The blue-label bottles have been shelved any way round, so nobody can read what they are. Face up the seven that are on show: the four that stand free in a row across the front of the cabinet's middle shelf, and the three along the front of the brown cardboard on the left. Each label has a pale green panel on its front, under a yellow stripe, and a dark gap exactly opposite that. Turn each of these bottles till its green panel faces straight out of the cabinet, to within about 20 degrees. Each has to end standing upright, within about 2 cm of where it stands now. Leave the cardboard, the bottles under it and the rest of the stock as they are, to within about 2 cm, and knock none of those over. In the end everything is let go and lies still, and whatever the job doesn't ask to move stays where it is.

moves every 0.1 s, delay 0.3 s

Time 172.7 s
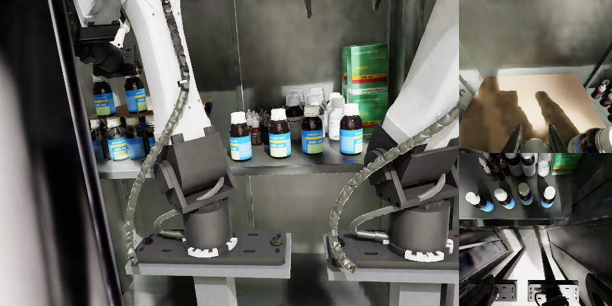C517 R543495397509589545599498485093 L442513474524534591597499475027

hold
hold
hold
L500498500
L500502500
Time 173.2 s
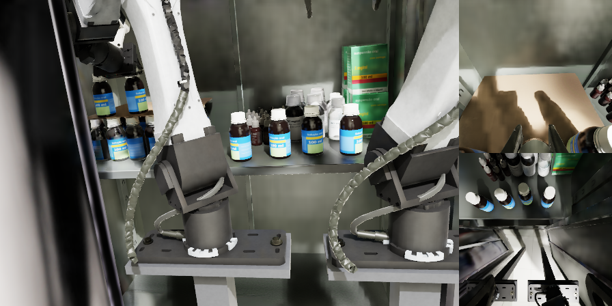C517 R543495397509589545599498485093 L442513473524535591597498475027

L500506500
L500508500
L500510500
L500510499500499500538
L501510499499500500538
L501510499499500500524
L501511498
L501511498
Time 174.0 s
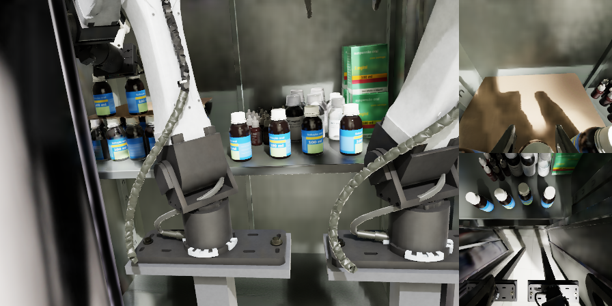C517 R543495397509589545599498485093 L442513474524534591597499475052

L501512498
L497505491498495499500
L493497485499491500500
L484488469500481501500
L476477457502472502500
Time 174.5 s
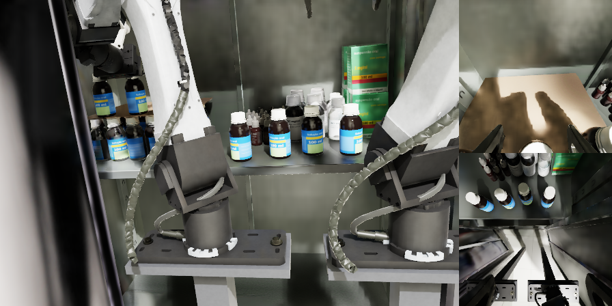C517 R543495397509589545599498485093 L442514473524534591597500474064

L479477458503461502494
L484481467503454501494
L495491481503453500487
L502496490503454499490
L498500502502465498494
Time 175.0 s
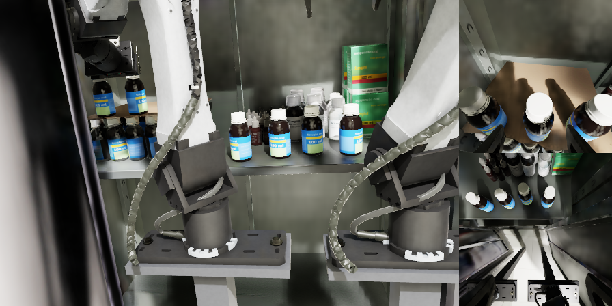C517 R543495397509589545599498485093 L439512460500535594600501500061

L491501509502475498500
L485502511501484499500
L485505513500490499500
L490498511501494499500
L494491508503495500500
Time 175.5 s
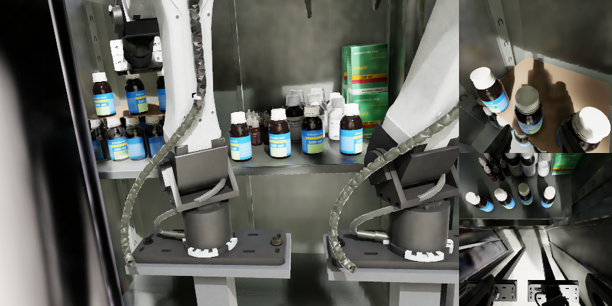C517 R543495397509589545599498485093 L445512459468535588594502534049

L496488505504496500500
L496490505504496501500
L497490504503497500500
L497491504503497500500
L497493504502498500500
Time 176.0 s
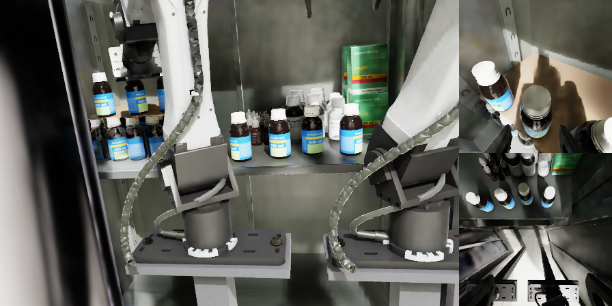C517 R543495397509589545599498485093 L443515461464537586592501538049

L498496502
hold
hold
hold
hold
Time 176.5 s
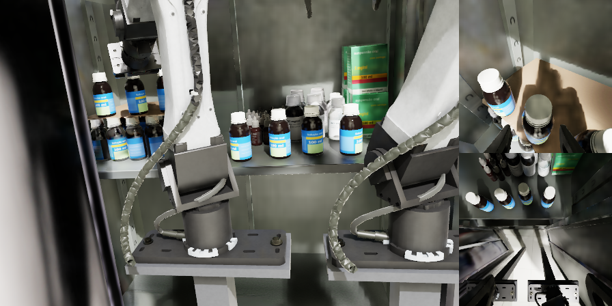C517 R543495397509589545599498485093 L442513462462535586591501540049

L499501505
L498501509501500500500
L496504518
L494505524
L492504526
L491503523
